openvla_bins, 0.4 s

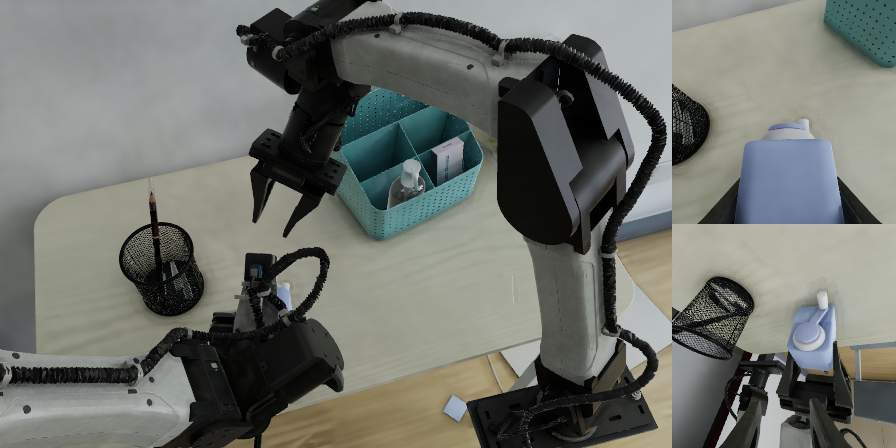R -72 -5 695, -40 80 45, 90 43 2, 34. L -86 115 731, 1 -31 95, 100 5 1, 57. Camera 739, 1 -53 -85

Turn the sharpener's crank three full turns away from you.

128 128 128 128 128 128 92 124 116 99 111 135 144 42
